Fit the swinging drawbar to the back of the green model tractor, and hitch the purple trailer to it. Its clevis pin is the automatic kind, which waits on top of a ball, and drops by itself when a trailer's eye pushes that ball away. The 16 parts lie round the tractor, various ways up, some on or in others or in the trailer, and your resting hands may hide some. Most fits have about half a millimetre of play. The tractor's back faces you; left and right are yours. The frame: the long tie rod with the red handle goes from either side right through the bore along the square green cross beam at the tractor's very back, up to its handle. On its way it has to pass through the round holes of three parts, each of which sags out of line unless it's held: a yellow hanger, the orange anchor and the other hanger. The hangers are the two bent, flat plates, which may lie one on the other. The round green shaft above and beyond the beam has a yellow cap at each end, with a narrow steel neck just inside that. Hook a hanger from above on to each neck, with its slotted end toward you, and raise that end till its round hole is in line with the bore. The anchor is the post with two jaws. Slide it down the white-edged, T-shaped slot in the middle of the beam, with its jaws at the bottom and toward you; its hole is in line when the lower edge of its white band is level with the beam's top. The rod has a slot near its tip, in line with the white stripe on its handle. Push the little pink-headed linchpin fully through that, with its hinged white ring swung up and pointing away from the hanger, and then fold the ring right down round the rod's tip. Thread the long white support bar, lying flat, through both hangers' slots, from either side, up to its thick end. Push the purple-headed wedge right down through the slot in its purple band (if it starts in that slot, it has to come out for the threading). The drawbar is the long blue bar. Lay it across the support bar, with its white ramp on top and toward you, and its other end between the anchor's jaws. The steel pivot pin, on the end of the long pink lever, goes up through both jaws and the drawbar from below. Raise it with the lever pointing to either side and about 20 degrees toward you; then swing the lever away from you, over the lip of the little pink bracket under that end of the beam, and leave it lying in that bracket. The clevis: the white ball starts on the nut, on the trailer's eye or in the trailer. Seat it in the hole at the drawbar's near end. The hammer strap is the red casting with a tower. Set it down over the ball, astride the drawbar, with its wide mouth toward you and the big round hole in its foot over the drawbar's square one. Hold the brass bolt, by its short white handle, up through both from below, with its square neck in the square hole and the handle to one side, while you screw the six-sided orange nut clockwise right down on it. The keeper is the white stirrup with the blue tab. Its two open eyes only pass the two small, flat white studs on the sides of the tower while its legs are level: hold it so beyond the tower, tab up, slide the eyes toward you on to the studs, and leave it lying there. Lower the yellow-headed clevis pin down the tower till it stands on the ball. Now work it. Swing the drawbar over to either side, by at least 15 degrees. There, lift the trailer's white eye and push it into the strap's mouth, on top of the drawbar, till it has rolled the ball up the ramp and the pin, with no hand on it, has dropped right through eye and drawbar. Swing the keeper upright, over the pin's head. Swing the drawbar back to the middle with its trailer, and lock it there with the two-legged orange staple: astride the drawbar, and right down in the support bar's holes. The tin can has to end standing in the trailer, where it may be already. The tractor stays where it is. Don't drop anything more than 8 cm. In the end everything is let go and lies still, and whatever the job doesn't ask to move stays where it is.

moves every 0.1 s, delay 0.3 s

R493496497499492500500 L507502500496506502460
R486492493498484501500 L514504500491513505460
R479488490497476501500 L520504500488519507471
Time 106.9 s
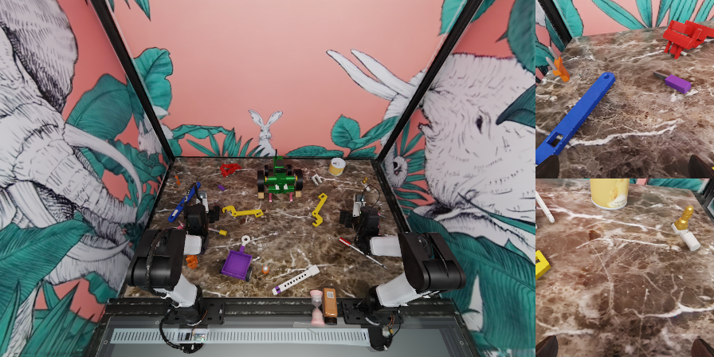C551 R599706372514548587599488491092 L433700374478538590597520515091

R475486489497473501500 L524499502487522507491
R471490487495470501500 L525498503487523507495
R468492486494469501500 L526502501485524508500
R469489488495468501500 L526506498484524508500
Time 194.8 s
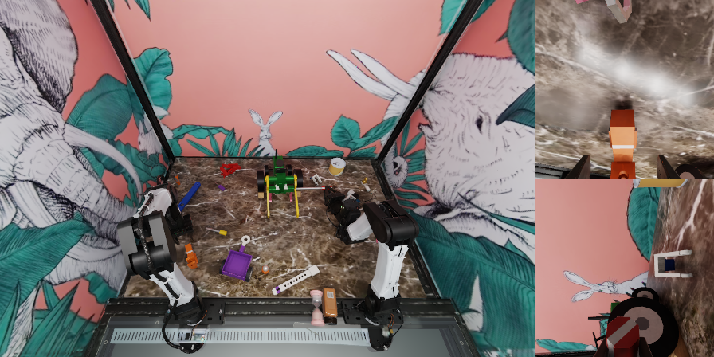C551 R570696395477510597500599490018 L424705332510597478590500544046

hold
hold
L501508499
L501514498
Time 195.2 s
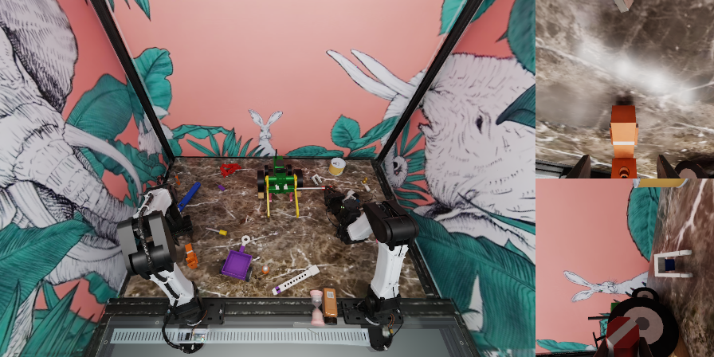C551 R570696395477510597500599490018 L424704331511597477590500544046

L502518497
L501516500
L500515503
L500514504
L500515503
L501515503
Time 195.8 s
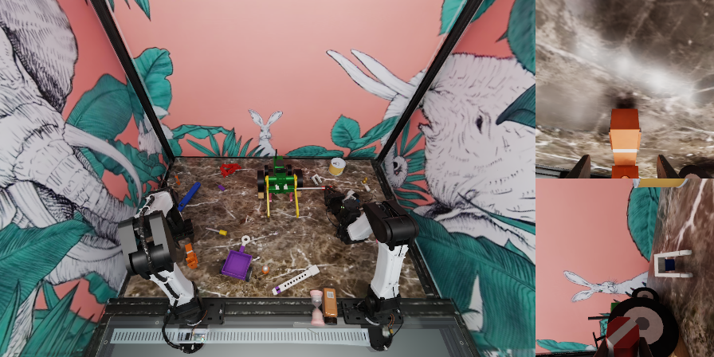C551 R570696395477510597500599490018 L425708329511596475590501544046

L501515503
L501513503
L501510503
L501508504
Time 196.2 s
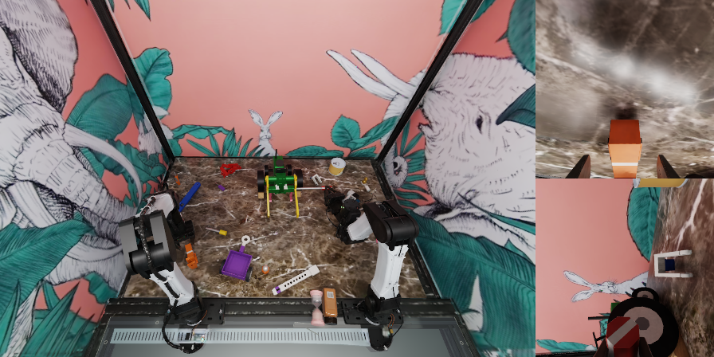C551 R570696395477510597500599490018 L425711329511596476590501544046

L501506503
L501506502
L501506502
L501505502
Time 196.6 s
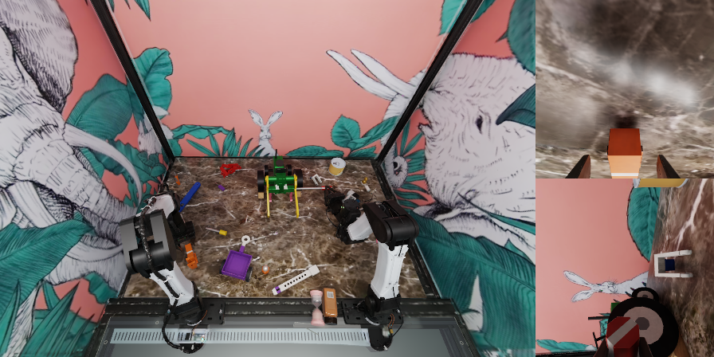C551 R570696395477510597500599490018 L425712329511597476590501544046

L501504502
L501503502
L501501501
hold
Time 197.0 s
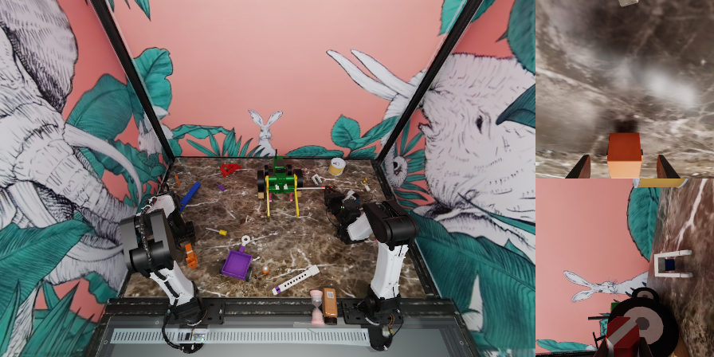C551 R570696395477510597500599490018 L424713329511597477590500544046

hold
hold
L501500500500500499460
L501500500500500499460
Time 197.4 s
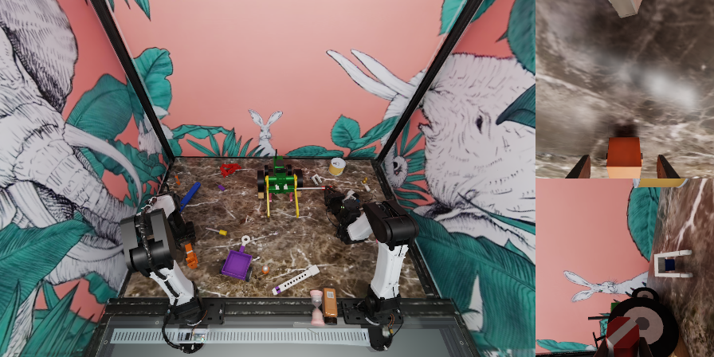C551 R570696395477510597500599490018 L424714329511597477590500544046

L501500500500500499475
L501500500500500500480
L501500500500500500480
L501500499500500500480
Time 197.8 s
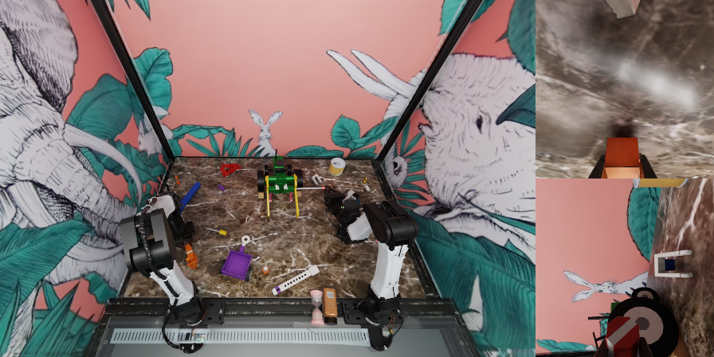C551 R570696395477510597500599490018 L424714330511597477590500544021

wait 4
L500487499
L500475499
L510461506505500501490
L519448514511501502490
L529450520516502503490
L534458521517501502490
L533469520516500502490
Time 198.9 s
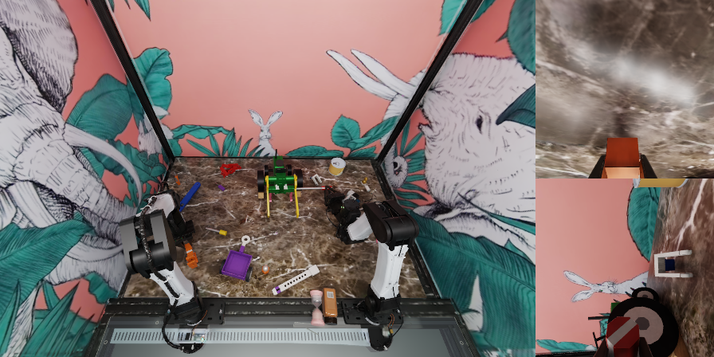C551 R570696395477510597500599490018 L426709330511597478590500544021

L532473522517499502490
L531473527520498503490
L529473529521498503490
L529473531522498503490
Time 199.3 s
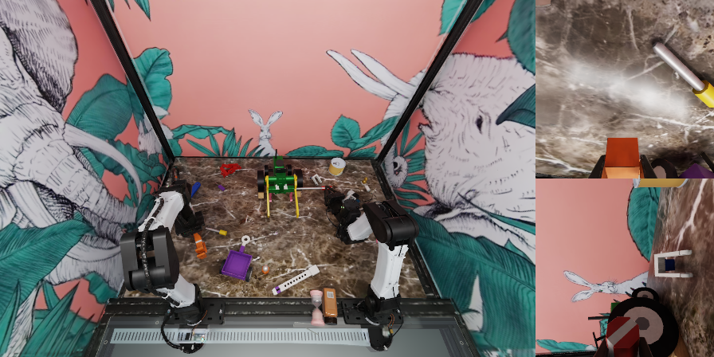C551 R570696395477510597500599490018 L437699336508599493592495539021

L529473532523498503490
L527473533523497503490
L527472535524497504490
L527471536525497504490
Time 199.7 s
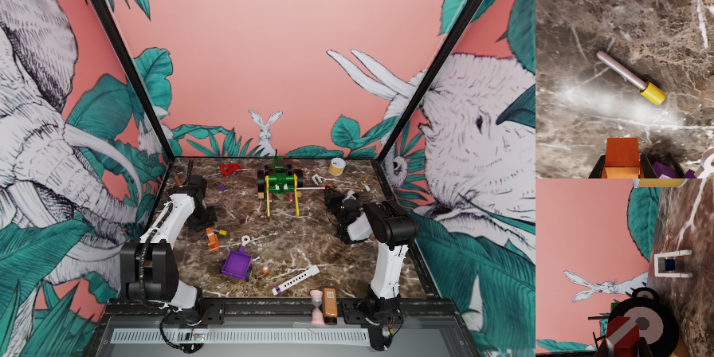C551 R570696395477510597500599490018 L449694341507599508593490536021

L527470536525497504490
L528467539527497503490
L528465541529497503490
L527463541529497502490
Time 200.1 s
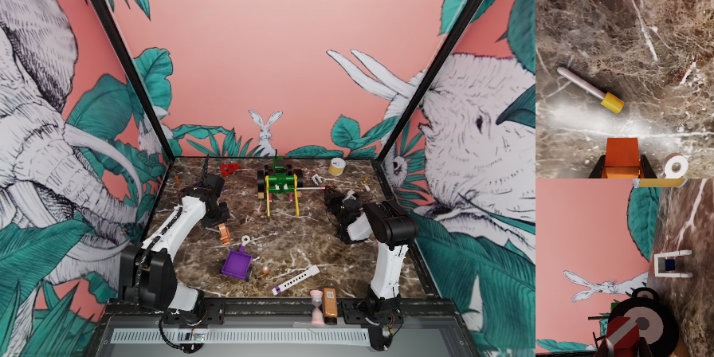C551 R570696395477510597500599490018 L460690347505597522594488532021

L529461542530497502490
L530460543530497502490
L530461543529497501490
L532461544529496501490
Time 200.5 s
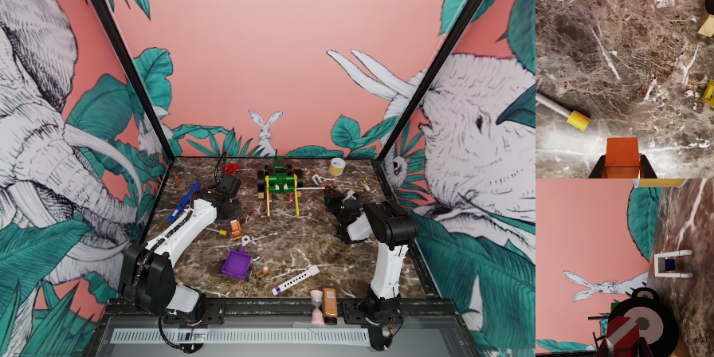C551 R570696395477510597500599490018 L470687353503592539595486527021

L533462545530496501490
L532461543529497500490
L533459544530497500490
L534456545531497499490
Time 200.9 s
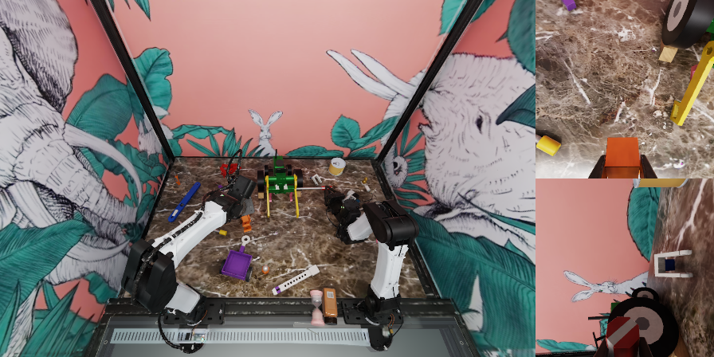C551 R570696395477510597500599490018 L480683360501584555596485522021

L534456543531497499490
L535455542531497499490
L536454542532497499490
L534453540530498499490
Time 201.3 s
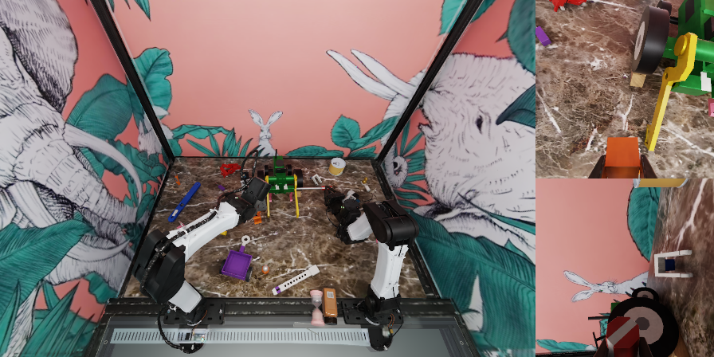C551 R570696395477510597500599490018 L491680367500573569597484517021

L534453538530498499490
L531452536529498498490
L530453533528498498490
L525455529525497497490
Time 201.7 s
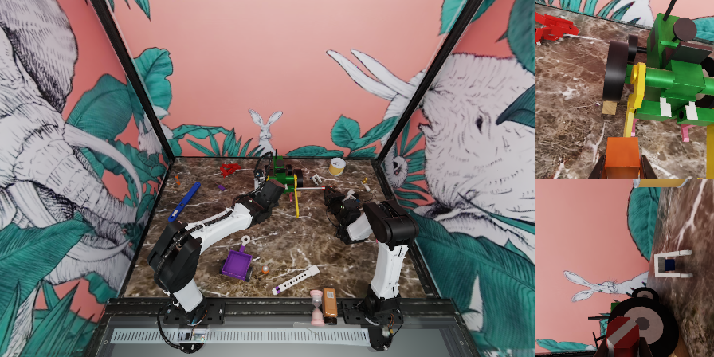C551 R570696395477510597500599490018 L501678375500559581598484512021

L520459526523497497490
L515463524521497496490
L512467521518497496490
L510469518516497496490
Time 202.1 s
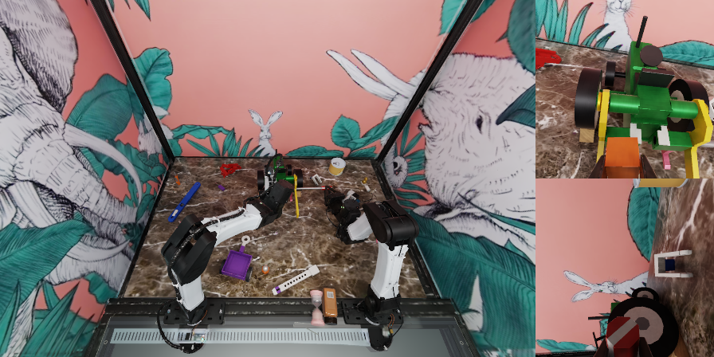C551 R570696395477510597500599490018 L510676382501545589599485507021

L510471516515497496490
L510471515515497496490
L510472515514497496490
L509472514514497496490
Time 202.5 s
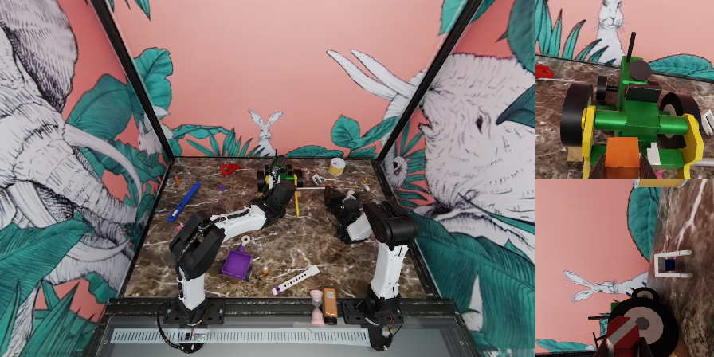C551 R570696395477510597500599490018 L513675386501538593599485505021

L506471514513496495490
L504468513512496494490
L501467513511496494490
L501467513511496493490
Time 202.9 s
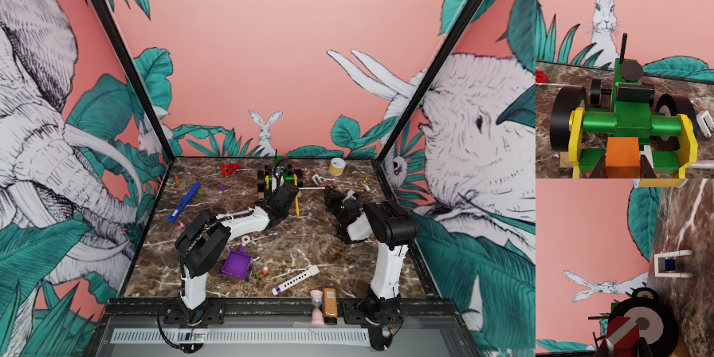C551 R570696395477510597500599490018 L516677386501535594599487504021

L501467513511496493490
L501467513511496493490
L501467513511497493490
L500467512511497492490
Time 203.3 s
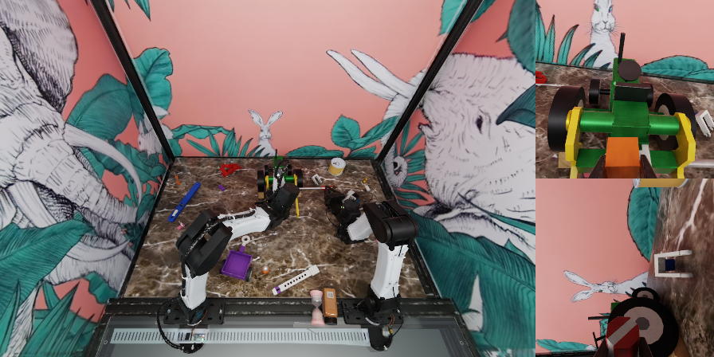C551 R570696395477510597500599490018 L516677386501534594599487503022

L500467513511497491490
L500467512511497491490
L500467512511497491490
L500468512511497491490
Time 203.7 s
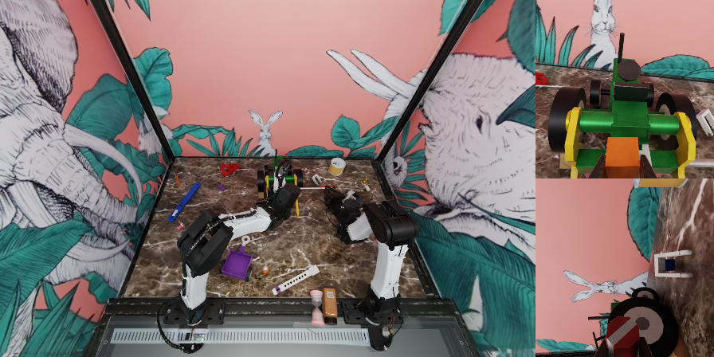C551 R570696395477510597500599490018 L517677386500534594599489503022

L500468512511497491490
L500468512511497490490
L500468512511497490490
L500468512511497490490
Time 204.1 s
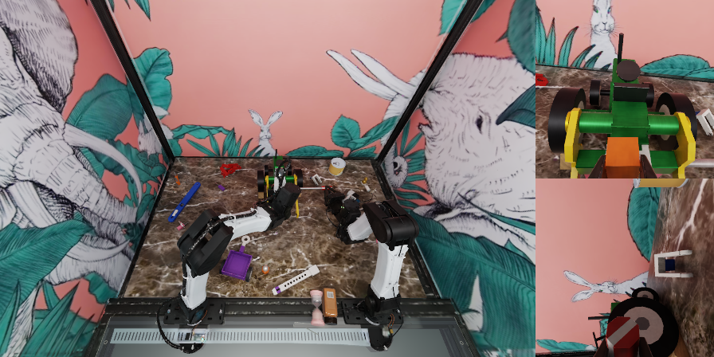C551 R570696395477510597500599490018 L517677386500534594599490503022

L499470511510497491490
L498479507507497493490
L500499498
L505514491496503503490
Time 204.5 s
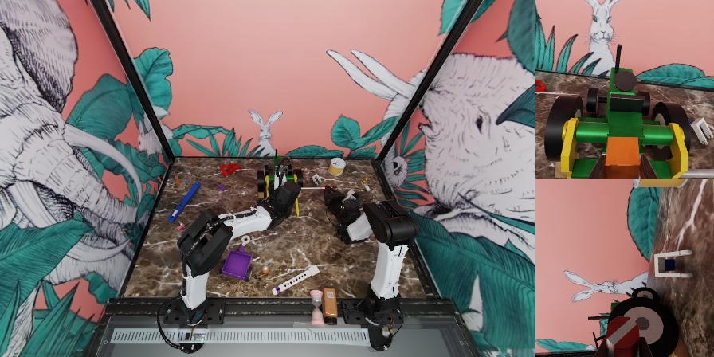C551 R570696395477510597500599490018 L517671389500528596599485504022

L505517491495503504490
L503517492495503504490
L504515493495503504490
L503511494496503503490
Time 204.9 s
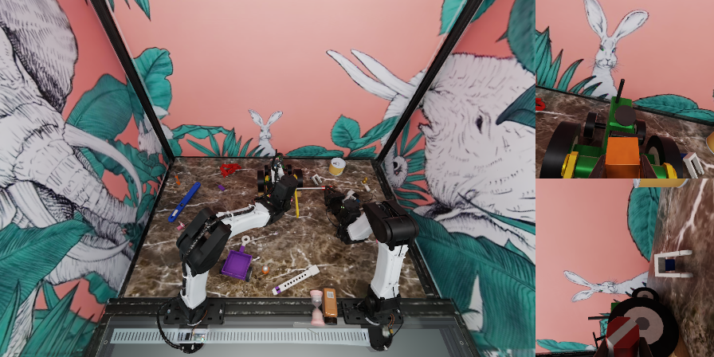C551 R570696395477510597500599490018 L515665392498520598597477507022

L502506497497502502490
L501503498
hold
L500497500
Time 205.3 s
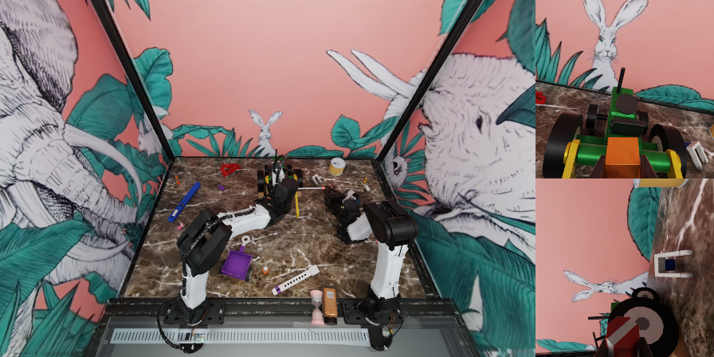C551 R570696395477510597500599490018 L516668390499524597598481506022

L500496500
L500496500
L500496500
L500496500
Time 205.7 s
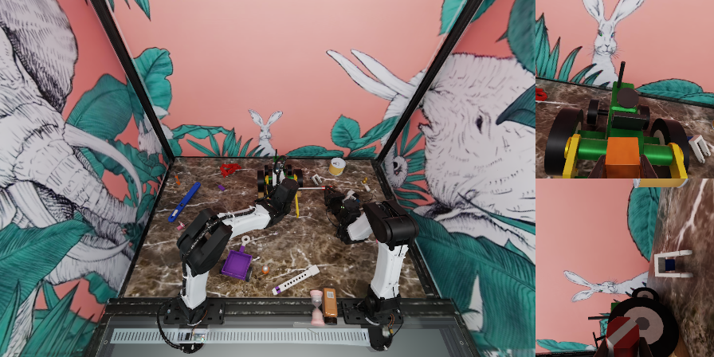C551 R570696395477510597500599490018 L516670390499526597598483506022

L500496500
L500496500
L500496500
L501498500505499498490
L501499500510498498490
L501503500509498498490
L499507501507498500490
L499507503504498501490
L499511504502498502490
L499513503500498503490
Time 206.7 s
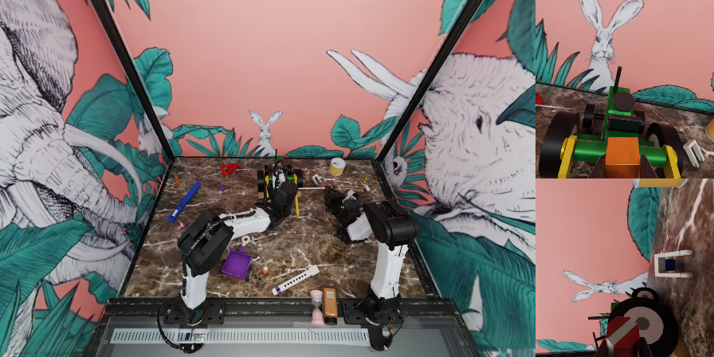C551 R570696395477510597500599490018 L517668389500520598598479504022

L499515503499498504490
L499517503499498504490
L499517503499499504490
L500515502499499504490
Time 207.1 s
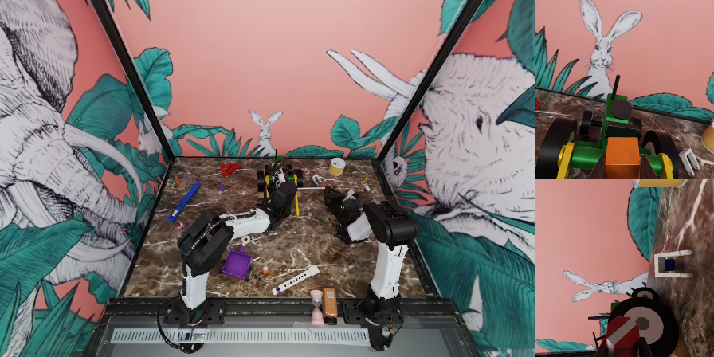C551 R570696395477510597500599490018 L517666389500516599597477504022

L499510501
L499503501
hold
hold
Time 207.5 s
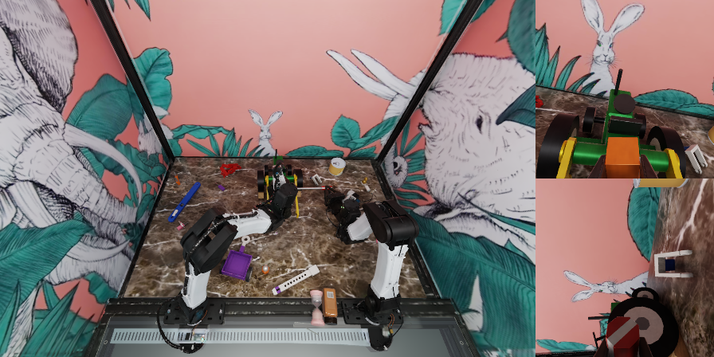C551 R570696395477510597500599490018 L517670390498517599598480505022

hold
hold
L498502500
L496503501
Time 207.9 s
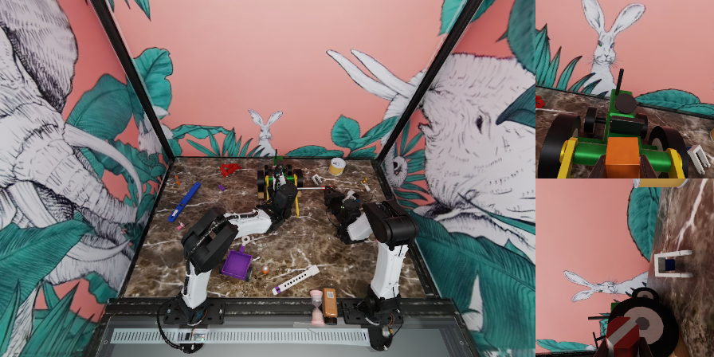C551 R570696395477510597500599490018 L516670390498516599598481505022

L495503501
L495501501
L496500501
L497500501
L497500501
L497500501
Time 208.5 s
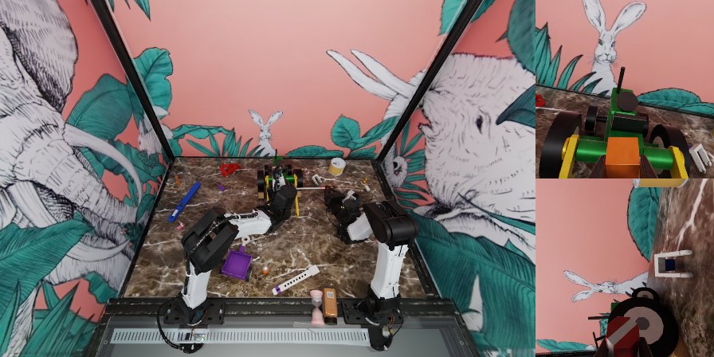C551 R570696395477510597500599490018 L516671390498516599598480505022

L497500501
L497500501
L498500501
hold
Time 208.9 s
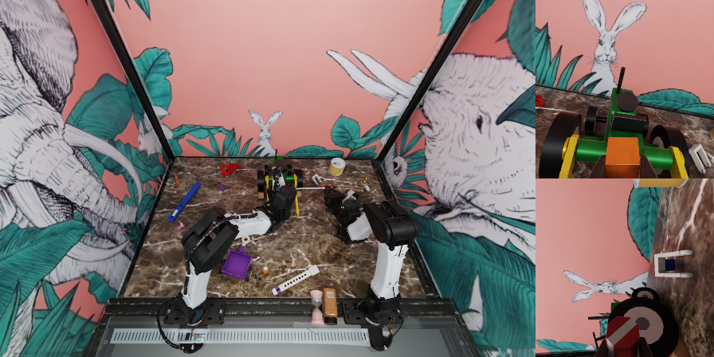C551 R570696395477510597500599490018 L516671390498516599598480505022

hold
L498499500
L499499500
hold
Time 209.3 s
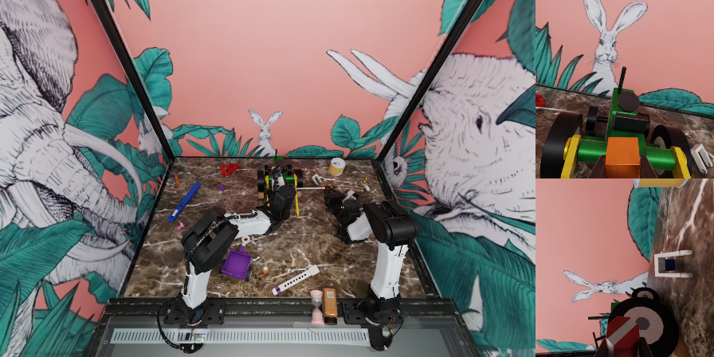C551 R570696395477510597500599490018 L515672390498516599598480505022

L498499500
hold
hold
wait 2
L503499499499499504490
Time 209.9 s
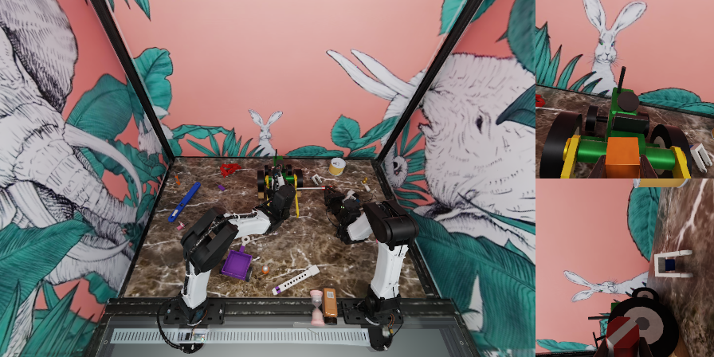C551 R570696395477510597500599490018 L515672390499516599598480505022

L506499499499499507490
L509500499499499510490
L511500498499500513490
L510501499500499512490
L509502499501498513490
L511503499501497513490
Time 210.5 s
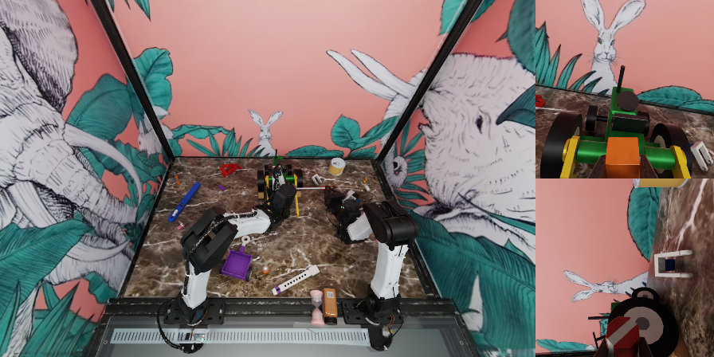C551 R570696395477510597500599490018 L516671390499518598598483504022

L511504499501497513490
L508504500501497510490
L506505501501497506490
L505504501501496503490
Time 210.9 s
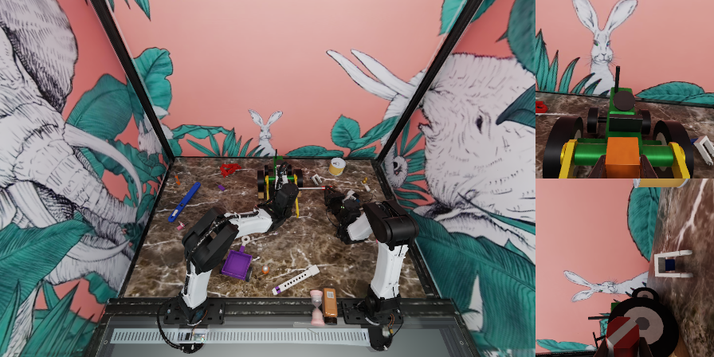C551 R570696395477510597500599490018 L518671390499518598600492503022

L505504502501496502490
L504504502501496501490
L504504501502497501490
L503504501502497500490
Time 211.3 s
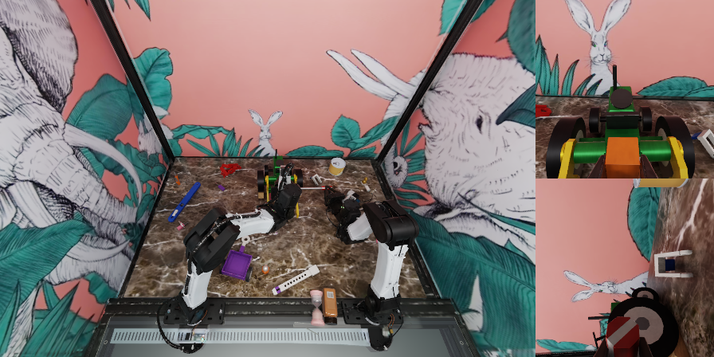C551 R570696395477510597500599490018 L519671389498519598600498502022

L502501501
L501497501
L502495501
L502494501
